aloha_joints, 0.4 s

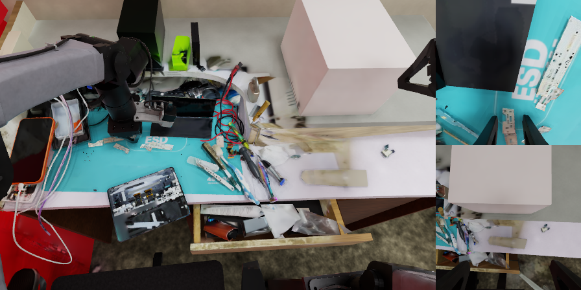R joints -13 77 100 -84 -6 -11, 277 -352 309, 48 1 -88, 0 -100 -1, 92. L joints -22 129 101 -63 1 65, 395 150 13, -2 1 -100, -100 -5 2, 30. Camera 62 -5 553, 47 -9 -88, -10 -99 5
[-0.389, 2.249, 1.767, -1.097, 0.009, 1.128, 0.33, -0.228, 1.336, 1.739, -1.470, -0.103, -0.198, 1.00]

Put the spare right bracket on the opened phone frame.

[-0.387, 2.242, 1.751, -1.081, 0.009, 1.129, 0.22, -0.228, 1.336, 1.739, -1.470, -0.103, -0.198, 1.00]
